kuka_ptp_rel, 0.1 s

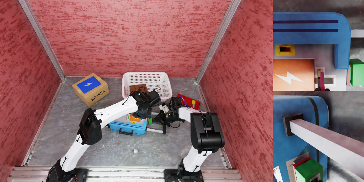R joints 3 98 50 -27 -50 19, 303 -164 64, 12 76 -64, -12 -63 -77, 0. L joints -55 133 127 -71 -11 -45, 310 -89 116, 27 -6 -96, -16 -99 1, 3. Camera -135 -45 882, 64 -1 -77, 1 -100 1

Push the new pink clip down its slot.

L: PTP_REL {A1 0.00, A2 0.00, A3 -0.09, A4 0.11, A5 0.00, A6 0.00}
L: GRIP(0.0)
